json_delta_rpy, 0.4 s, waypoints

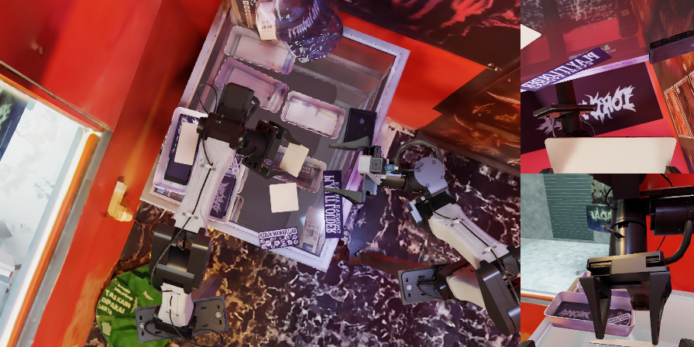R 284 -62 210, 26 96 -2, 96 -26 -1, 86. L 327 16 133, -28 -73 -63, 83 -51 23, 65. Camera 188 96 1333, 9 -1 -100, -14 -99 0

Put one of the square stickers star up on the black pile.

{"right": {"position": {"x": 5.5, "y": 18.3, "z": 5.3}, "rotation": {"roll": 0.5, "pitch": -0.1, "yaw": 0.2}}, "left": {"position": {"x": -21.2, "y": 11.4, "z": 57.6}, "rotation": {"roll": -10.0, "pitch": 21.1, "yaw": 11.6}, "grip": 0.70}}
